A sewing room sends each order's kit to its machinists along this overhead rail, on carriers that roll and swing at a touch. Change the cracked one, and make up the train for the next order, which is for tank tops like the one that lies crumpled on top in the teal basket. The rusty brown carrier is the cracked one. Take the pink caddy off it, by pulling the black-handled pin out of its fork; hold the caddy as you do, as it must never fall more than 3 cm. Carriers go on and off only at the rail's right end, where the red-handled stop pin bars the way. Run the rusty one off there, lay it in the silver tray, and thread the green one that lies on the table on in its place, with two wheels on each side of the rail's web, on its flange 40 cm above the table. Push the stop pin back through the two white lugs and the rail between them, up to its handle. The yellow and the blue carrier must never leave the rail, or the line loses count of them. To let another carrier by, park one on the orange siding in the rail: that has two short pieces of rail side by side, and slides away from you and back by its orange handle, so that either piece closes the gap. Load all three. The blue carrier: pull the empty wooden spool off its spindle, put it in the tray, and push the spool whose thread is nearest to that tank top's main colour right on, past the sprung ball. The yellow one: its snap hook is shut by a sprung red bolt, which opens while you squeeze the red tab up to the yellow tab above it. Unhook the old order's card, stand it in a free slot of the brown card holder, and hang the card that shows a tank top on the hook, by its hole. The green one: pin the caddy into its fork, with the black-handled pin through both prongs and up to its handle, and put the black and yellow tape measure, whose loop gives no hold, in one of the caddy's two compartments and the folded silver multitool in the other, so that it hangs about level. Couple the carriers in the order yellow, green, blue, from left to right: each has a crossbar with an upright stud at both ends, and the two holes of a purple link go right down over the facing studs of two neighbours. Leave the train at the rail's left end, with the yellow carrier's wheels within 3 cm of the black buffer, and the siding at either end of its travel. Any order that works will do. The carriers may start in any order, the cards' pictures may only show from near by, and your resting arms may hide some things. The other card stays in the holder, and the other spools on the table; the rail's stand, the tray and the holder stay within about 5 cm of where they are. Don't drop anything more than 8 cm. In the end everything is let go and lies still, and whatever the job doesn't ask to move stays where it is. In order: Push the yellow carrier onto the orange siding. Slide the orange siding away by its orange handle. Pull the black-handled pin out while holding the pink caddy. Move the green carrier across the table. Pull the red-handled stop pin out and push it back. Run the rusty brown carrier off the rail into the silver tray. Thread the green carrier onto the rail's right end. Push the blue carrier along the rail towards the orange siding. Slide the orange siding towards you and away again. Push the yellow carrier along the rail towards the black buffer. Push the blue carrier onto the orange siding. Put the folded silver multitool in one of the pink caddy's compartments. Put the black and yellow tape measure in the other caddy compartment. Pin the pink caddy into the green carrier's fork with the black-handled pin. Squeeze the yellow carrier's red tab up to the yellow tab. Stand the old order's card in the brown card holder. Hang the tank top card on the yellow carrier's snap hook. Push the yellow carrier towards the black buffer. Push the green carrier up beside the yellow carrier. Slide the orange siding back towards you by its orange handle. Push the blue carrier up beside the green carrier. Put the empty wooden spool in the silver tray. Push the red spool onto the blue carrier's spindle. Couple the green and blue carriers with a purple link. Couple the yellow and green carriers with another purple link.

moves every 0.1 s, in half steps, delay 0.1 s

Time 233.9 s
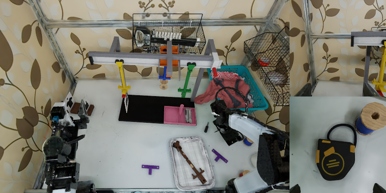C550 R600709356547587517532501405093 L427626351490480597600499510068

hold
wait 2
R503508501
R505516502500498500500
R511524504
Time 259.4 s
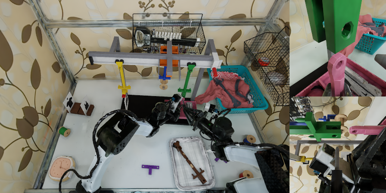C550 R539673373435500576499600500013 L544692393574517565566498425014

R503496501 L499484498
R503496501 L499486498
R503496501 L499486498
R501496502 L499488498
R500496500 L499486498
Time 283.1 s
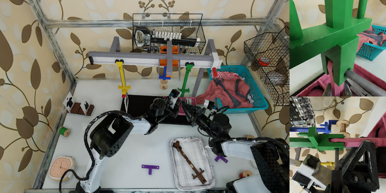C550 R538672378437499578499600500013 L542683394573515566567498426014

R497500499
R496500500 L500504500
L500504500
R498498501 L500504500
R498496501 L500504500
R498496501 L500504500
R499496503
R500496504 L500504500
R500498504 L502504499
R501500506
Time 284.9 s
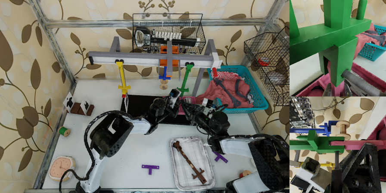C550 R537672380436499577499600500013 L541683395572515568569498427014

R507500505 L503502496
R506500504 L503504496
R506500504 L503502496
R504500505 L503502496
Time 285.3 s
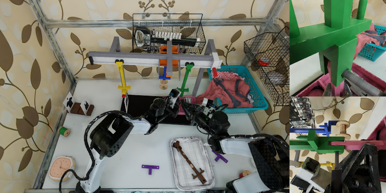C550 R538672380436499577499600500013 L541683395572516567568498427014

R504500503
hold
hold
hold
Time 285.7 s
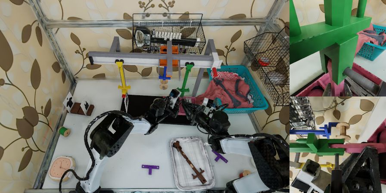C550 R538672381437499577499600500013 L542683394573516567568498426014

hold
R500500500
R499498503
R499498507
R498498510
R500498513
R501498515
R500498518
R500500518
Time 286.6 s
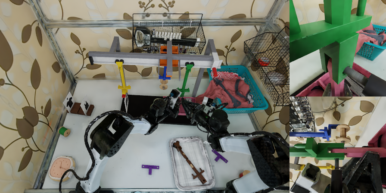C550 R538672383437499578499600500013 L542684394573516567568498426014

R500500518
R502500517
R502500513
R501500511
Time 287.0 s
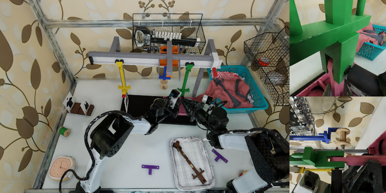C550 R538672386437499578499600500013 L542684394573516566568498426014

R500500509
R500500509
R501500506
R501500506
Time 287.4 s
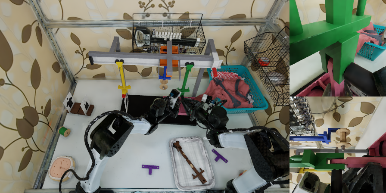C550 R538672386436499577499600500013 L541684394573516567568498427014

R503500505
R503500505
R502500504
hold
hold
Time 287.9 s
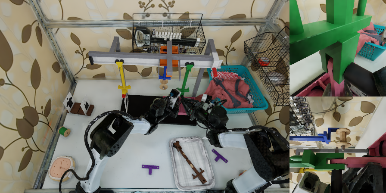C550 R538672387436499577499600500013 L541684395572516567568498427014

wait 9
R501500502502502499518 L502500499500502500514
R504498503502502499518 L502500499500502500509
R503500501500502500515 L502500499500502500508
R494514492 L498524501493500508500
R489516487495496498500 L496534502490498512500
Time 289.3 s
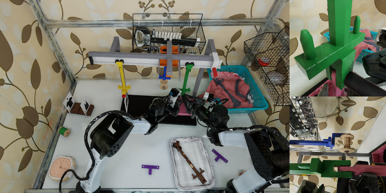C550 R540670389439497579498600503030 L542679394574509566567498426023

R488516488495494498500 L496534502490498512500
R488516488496494497500 L496534502489498510500
R488514488496494497500 L496532502489498510500
R490514489496496497500 L496532500489498510500
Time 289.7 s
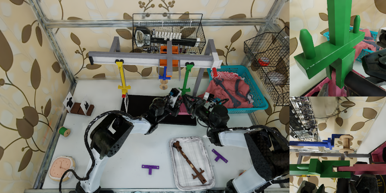C550 R540670389439497579498600502030 L542679394574510566567498426023

R490514489496496497500 L496530500491498509500
R493512490 L496524500493498508500
R495506494 L494516501495498504500
R498502496 L496510502
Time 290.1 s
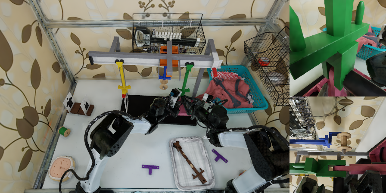C550 R539672388438499579499600501030 L542683394574515566567498426023

L496504502
L496502502
hold
hold
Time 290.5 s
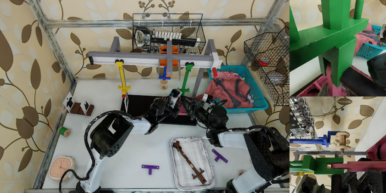C550 R539672388438499578499600500030 L542683394574515566567498426023

hold
hold
hold
hold
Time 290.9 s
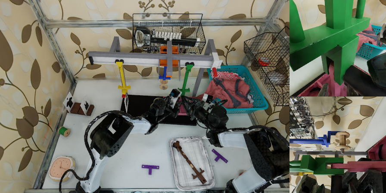C550 R539672388438499578499600500030 L542683394574515566567498426023

hold
hold
hold
hold
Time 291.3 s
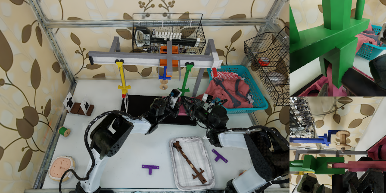C550 R539672387437499578499600501030 L542683394574515566567498426023

hold
hold
hold
hold
hold
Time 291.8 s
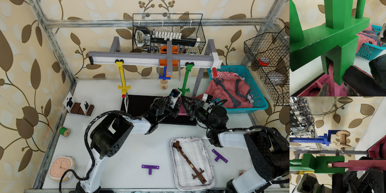C550 R539672387437499578499600500030 L542683394574515566567498426023

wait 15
R504504494
R507508488498500501500
R511506481 L500500500500500500523
R515502480 L500498500500500500523
R516500474 L496498497500500500512
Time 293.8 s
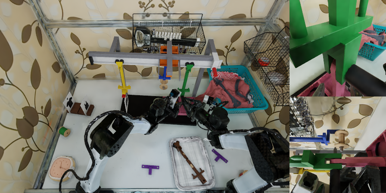C550 R540673385438500578500600500030 L541683395573515567568498427045

R517500472 L494498492
R526500463 L486500485
R533502457498498501500 L481498480
R523494478501490497530 L478494477500504500500
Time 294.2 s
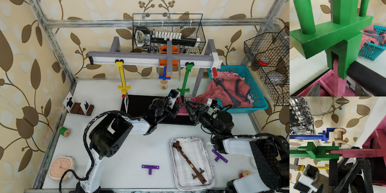C550 R545674379438501579500600499030 L539683393573515567568498427045

R510482502504480494530 L478490477
R460496500496468497516 L477492476
R415508486488458499500 L479494475
R377532449476454505500 L463494465
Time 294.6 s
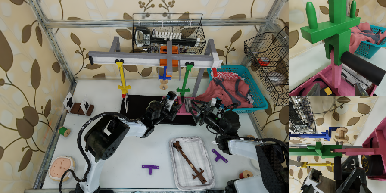C550 R544672378431501572500600499059 L536682389574515566567498426045

R363546424467456509500 L450492456
R367542418465462510500 L416492454499494503500
R377542422464466509500 L391490459501486502500
R386532444470472506500 L363498480501470502485
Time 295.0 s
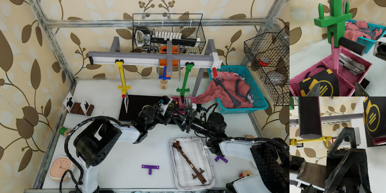C550 R520677364414507551499599485059 L525680380572516567568497427045

R389522463476474505500 L345508497501460502485
R389500492485476505500 L334516512501450502492
R392480510494476505500 L329518514499446503500
R396472528503478505500 L328516512498446501500
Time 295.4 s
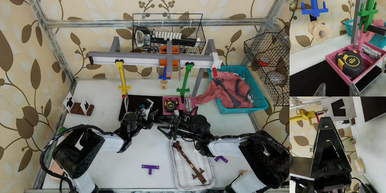C550 R502679358407510536501597475059 L499682379556516581582498443031

R399472534506476504500 L327514511498446501500
R400478542512474503500 L342514510498452501500
R403480547516472501500 L359518508496456502500
R411482559522474500500 L398518505496468500500
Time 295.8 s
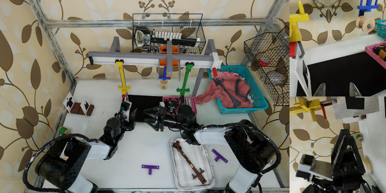C550 R487673366404505526500598481059 L473682381533515593594499467031

R421484565525474501500 L426518503496476500500
R436490569527478500500 L461518501496486500500
R448496572527480500500 L478516500496492500500
R469502573522488500500 L488514499496496500500
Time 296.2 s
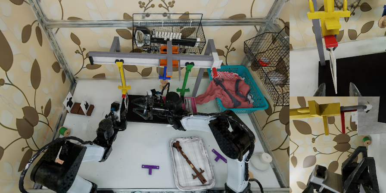C550 R475669377401500515499600494059 L465682381525514596597499475031

R484504572518494500500 L491516500494496501500
R496506555511500499500 L491516500494496501500
R503508543504504498500 L491516500494496501500
R505510524499506498500 L491516500494496501500
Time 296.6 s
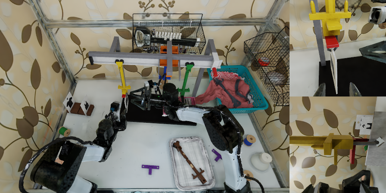C550 R474667387401498515498600501059 L465682381525514596597499475031

R503512516496506497500 L493516499494498501500
R501510511 L497516499
R500510509 L499514498
R500508509 L502510499
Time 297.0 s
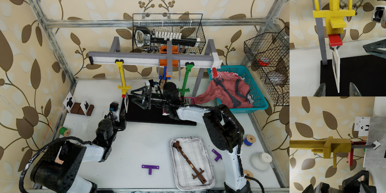C550 R474668387401500516499600499059 L464683381523515596597498477031

R500506509 L502508499
R500506509 L502506499
R500506509
R499506507
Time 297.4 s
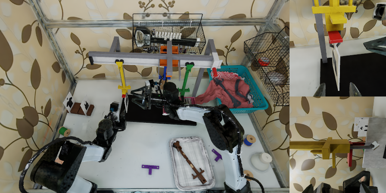C550 R474668388401500517500600499059 L464684381523517596597498477031

R500504504
R500504504
R500504504
R499504503
R498504501
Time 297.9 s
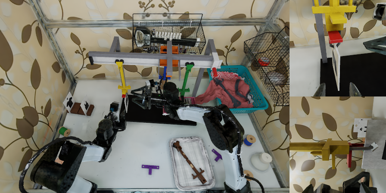C550 R475668388402500517500600499059 L464684381523517596597498477031

R498500501
hold
R498496501
hold
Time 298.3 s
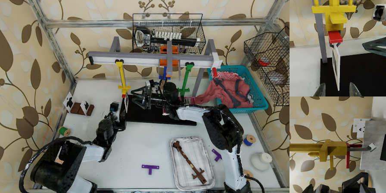C550 R475668389402500517500600499059 L464684381523517596597498477031

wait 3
R492500497 L502496508
R485498496501498502500 L505490515504500500500
R479498499 L510492522
R479500502 L516486528
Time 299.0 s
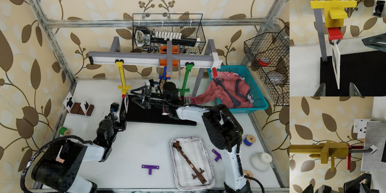C550 R474668390402499518499600500059 L464687381523520595597499477031

R471500501500496500500 L516474537508498498500
R468500498 L514468542510496497500
R466502499 L513472545510496497500
R465506497 L512482543506496499500
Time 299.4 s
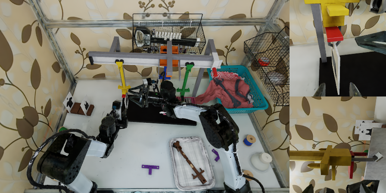C550 R470668391401498516498600501059 L465687386522519596597499478031

R466508499499498498500 L511488541504496498500
R467508501 L511486541504496498500
R470506501 L510488539
R471506501499498498500 L510494535502496499500
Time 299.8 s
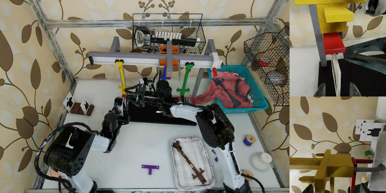C550 R466668392401498516499600501059 L467687392521519596598499479031

R479506499 L505494524
R487506495 L501490515
R493508495 L501486511
R493504495 L501486511
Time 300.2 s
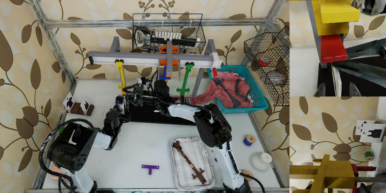C550 R464668393401499515499600501059 L467688394520520596598499480031

R493504495 L501486511
R493504495 L501486511
R495504494 L503486510
R496502495 L502488508
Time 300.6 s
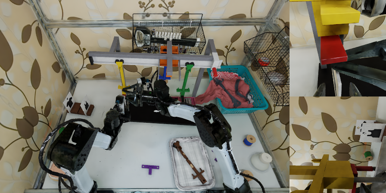C550 R464669392401499515499600501059 L467687394520519596598499480031

R498502496 L500492504
hold
hold
hold
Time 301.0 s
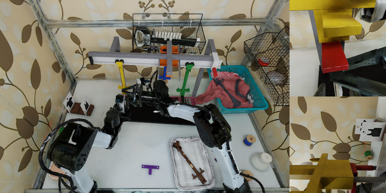C550 R463669392401499515499600501059 L467687395519519596598499481031

R500500500498500501477
R500500500498500501477
R500500500498500501488
hold
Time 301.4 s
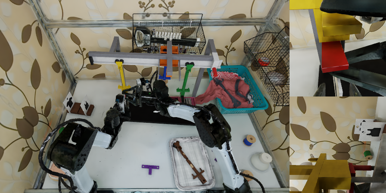C550 R463670392401500515500600500037 L467687395519519596598499481031

R502496499
R502496499
R502494499
R502494499
R502494499500500500483 L500498500502498499470
